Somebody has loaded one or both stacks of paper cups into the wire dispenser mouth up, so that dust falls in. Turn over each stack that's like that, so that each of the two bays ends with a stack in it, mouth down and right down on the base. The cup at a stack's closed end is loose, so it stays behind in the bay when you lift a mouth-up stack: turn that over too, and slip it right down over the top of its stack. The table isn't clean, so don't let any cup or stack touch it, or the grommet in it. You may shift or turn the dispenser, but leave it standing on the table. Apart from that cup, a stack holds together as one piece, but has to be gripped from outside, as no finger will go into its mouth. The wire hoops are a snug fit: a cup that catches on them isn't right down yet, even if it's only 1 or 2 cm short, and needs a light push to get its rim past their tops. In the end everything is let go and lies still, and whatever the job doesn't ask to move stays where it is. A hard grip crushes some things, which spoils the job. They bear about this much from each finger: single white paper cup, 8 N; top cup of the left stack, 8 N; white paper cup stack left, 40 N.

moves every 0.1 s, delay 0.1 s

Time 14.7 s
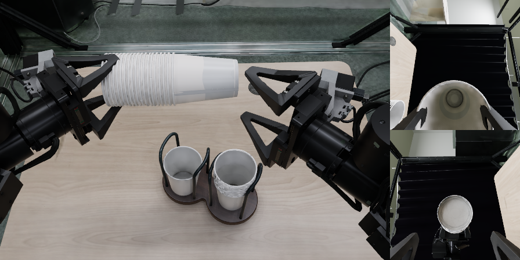C555 R516598332431504572504600498092 L470596344575500566500400500068

hold
R497498503501500501500
R495495506502500502500
R489495514
R484493520502501502500
R481489524502502503500
R480480524504502504500
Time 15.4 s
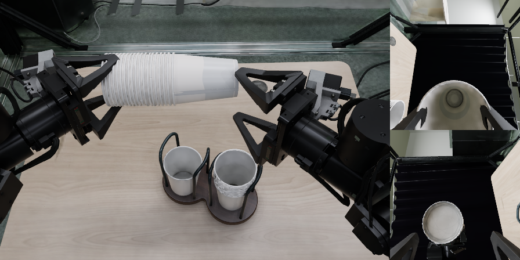C555 R513602336430507571505600495092 L470596344575500566500400500068

R484475519505501505500
R488476515505501504500
R492481508504500503500
R494486504502499502500
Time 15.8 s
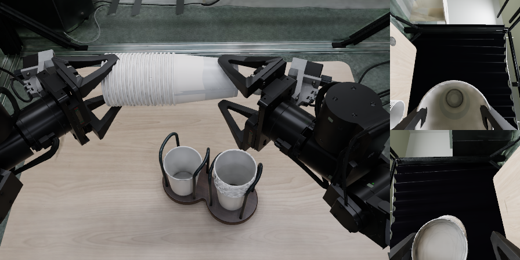C555 R508601342431506572504600496092 L470596344575500566500400500068

R496487502
R497487503
R497487503
R497487503
R497487502502500502495
R497488502502500502495
R498490502502500501491
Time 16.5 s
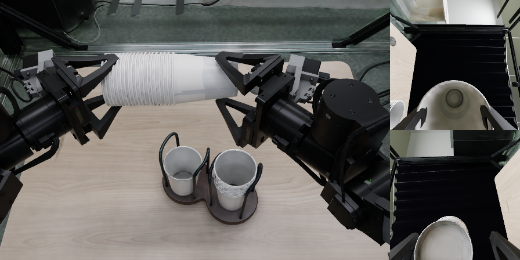C555 R507600342430505572504600497089 L470596344575500566500400500068

R499494501501500501491
R500498501500500500491
R500500500500500500491
R500500500500500500491
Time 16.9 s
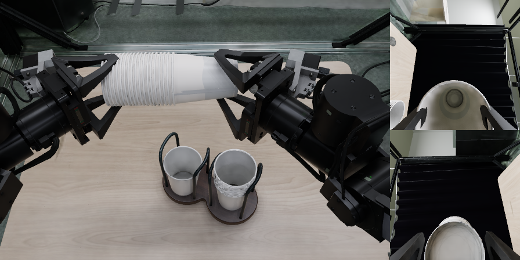C555 R507598343430503571503600498076 L470596344575500566500400500068

R500501500500500500491
R500501500500500500491
R500500500500500500491
R500500500500500500491
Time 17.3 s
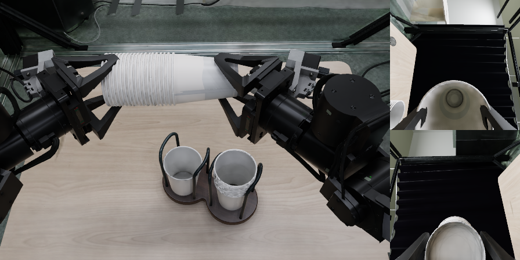C555 R507598343430503571503600498062 L470596344575500566500400501068

R500500500500500500491
R500500500500500500491
R500500500500500500491
R500500500500500500491
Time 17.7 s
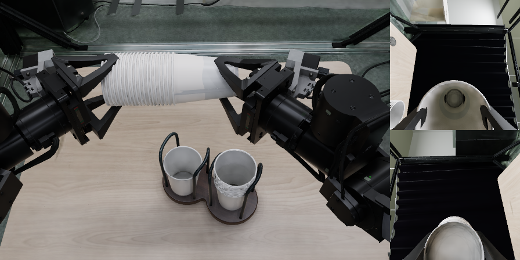C555 R507598343430503571503600498052 L470596344575500566499400501068

R500500500500500500492
R501500500500500500495
R500500500500500500495 L500501500499500501525
R500500500500500500506 L500501500499500501525
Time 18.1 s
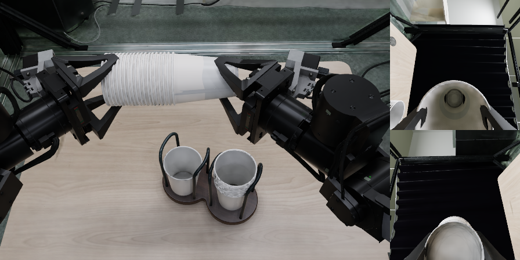C555 R507598343430504571503600498051 L470595344575500566499400501072

R502500499500499500500 L500502500499500501515
R504500498500498500500 L500505500
R512501498499498498500 L501504499500502501500
R518502497499497497500 L502501497502504501500
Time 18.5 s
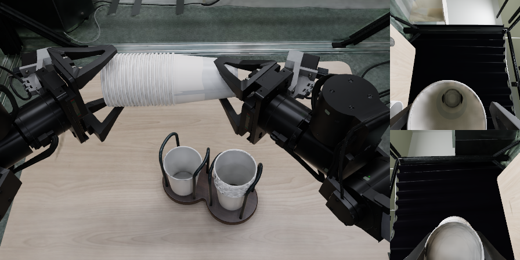C555 R507599343430504571503600497051 L470594344575500566499400500091

R528499497502495490500 L504504497507508504500
R535497495504494483500 L505508498511512507500
R537496493509490470500 L507515500519519513500
R536497491512487460500 L508520501526525517500
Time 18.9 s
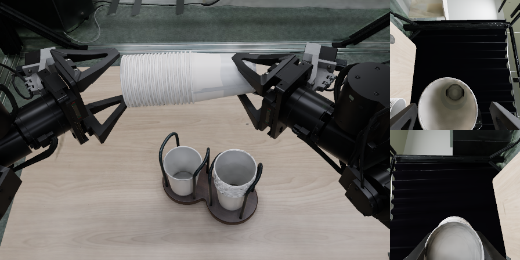C555 R515598345430509570511599498051 L470596344578500562502400497091

R533496487515482452500 L514531498531535522500
R532499483516478447500 L517534494535543525500
R531510484515478441500 L518532491542548527500
R531525487511480437500 L517533487545551528500
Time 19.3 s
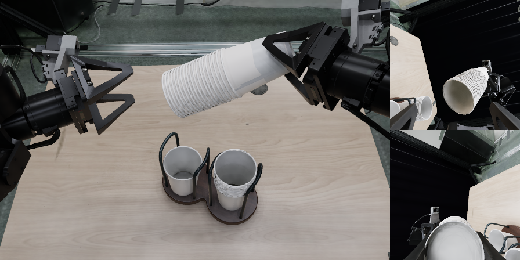C555 R527589346432529568552584516051 L474604347592504538517406470091

R526536486509481436500 L515543485544553530500
R525536486509483435500 L512557484542555534500
R520530486509484441500 L512568484545558539500
R515523486508485447500 L513576480550563544500
